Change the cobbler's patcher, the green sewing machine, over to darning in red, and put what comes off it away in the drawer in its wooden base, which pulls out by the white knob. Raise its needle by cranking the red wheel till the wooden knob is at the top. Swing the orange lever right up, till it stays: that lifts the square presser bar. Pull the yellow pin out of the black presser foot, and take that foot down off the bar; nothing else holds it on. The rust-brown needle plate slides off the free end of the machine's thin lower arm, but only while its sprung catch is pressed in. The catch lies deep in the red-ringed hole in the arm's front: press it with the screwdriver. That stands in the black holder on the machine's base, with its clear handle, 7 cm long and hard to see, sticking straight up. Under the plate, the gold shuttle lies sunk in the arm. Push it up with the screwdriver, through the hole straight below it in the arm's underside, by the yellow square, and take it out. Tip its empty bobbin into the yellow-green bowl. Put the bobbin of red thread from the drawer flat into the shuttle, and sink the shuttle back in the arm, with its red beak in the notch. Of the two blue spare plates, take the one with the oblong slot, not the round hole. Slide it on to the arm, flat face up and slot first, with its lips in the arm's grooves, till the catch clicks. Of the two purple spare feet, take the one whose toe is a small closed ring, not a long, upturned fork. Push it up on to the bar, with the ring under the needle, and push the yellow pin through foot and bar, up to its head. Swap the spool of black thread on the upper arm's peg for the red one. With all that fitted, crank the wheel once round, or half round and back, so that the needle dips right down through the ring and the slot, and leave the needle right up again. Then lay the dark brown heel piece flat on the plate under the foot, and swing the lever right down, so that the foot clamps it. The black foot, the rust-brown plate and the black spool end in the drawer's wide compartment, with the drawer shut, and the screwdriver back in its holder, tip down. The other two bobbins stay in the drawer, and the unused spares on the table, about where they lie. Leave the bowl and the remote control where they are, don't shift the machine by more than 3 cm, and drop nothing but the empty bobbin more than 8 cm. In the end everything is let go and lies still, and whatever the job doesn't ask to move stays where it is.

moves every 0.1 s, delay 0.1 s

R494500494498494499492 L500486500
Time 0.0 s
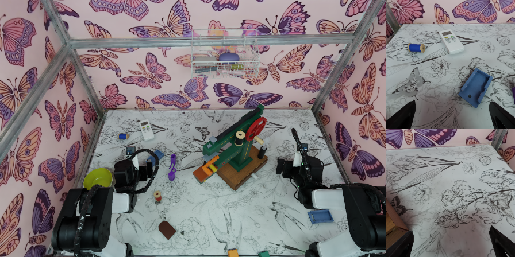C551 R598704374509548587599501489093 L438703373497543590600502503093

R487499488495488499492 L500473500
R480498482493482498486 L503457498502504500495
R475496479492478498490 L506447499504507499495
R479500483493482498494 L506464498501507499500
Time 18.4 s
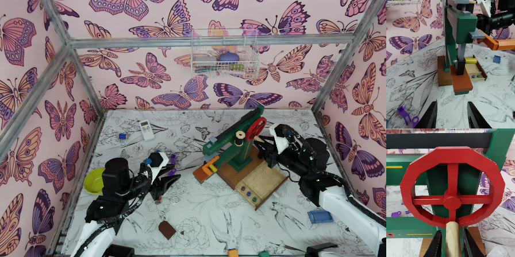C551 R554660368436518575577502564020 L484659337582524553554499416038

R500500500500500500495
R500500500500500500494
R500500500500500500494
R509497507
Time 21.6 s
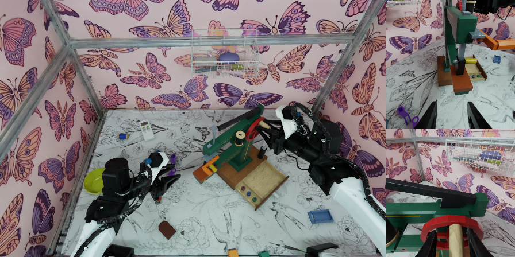C551 R553641368436518575576502565037 L484659337582524553554499416038

R502501499
R511498488
R521496478
R522497471503501495500
R517506469505500490500
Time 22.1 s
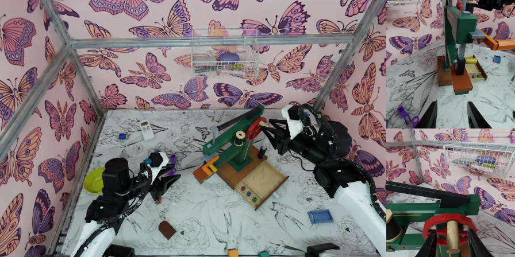C551 R556638366437516576577501564037 L484659337582524553554499416038

R503519476506499484500
R497526483506499480500
R494527490506501479500
R494526492507502480500
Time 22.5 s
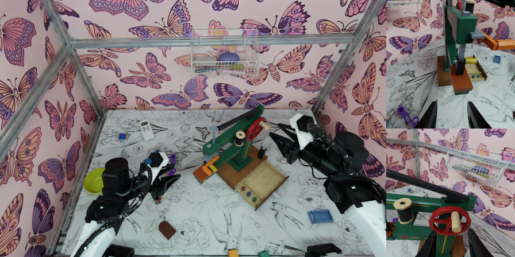C551 R559634357439512578577483562037 L484659337582524553554499416038

R496524494507503481500
R498523495507504482500
R495522495508504481500
R493522493509504480500
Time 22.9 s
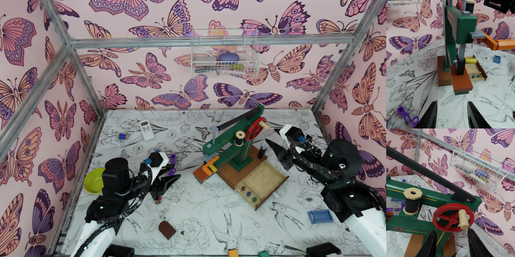C551 R557635354441512580573467559037 L484659337582524553554499416038

R492522494509504481500
R494520495509505482500
R494518496510505483500
R491515495512505482500
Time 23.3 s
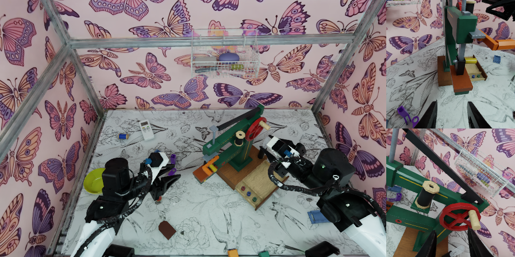C551 R552639349443514581566448555037 L484659337582524553554499416038

R490513494513505483500
R490511494513505483500
R490510495513506484500
R489509495514506485500
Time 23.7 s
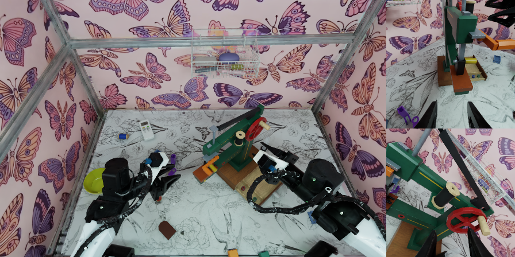C551 R546641345445513583556432548037 L484659337582524553554499416038

R483509490516506483500
R478510487517506481500
R474509485517507480500
R474508485518508480500
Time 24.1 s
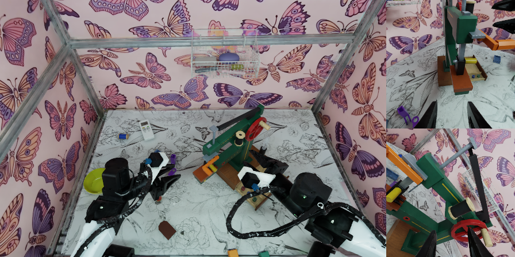C551 R537643338445509583543418537037 L484659337582524553554499416038

R485507492514509484500
R487506492514509485500
R485504490513509486500
R478507485512506485500
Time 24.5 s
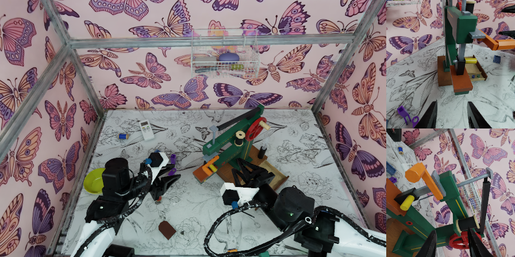C551 R528643333447505585530408524037 L484659337582524553554499416038

R477509484511506484500
R483505488511506487500
R486502490509506489500
R489498493508505492500
